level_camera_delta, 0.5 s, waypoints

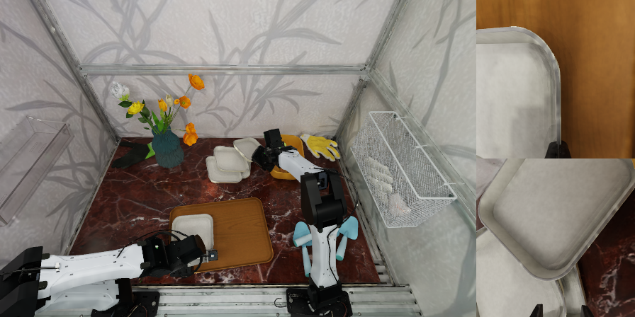R 82 776 648, -37 77 52, 76 57 -31, 28. L -162 810 257, 13 91 40, 9 39 -92, 3. Camera 864, 0 76 65, 100 0 0

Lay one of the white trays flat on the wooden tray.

R495496512504501499499 L502502505505496498497
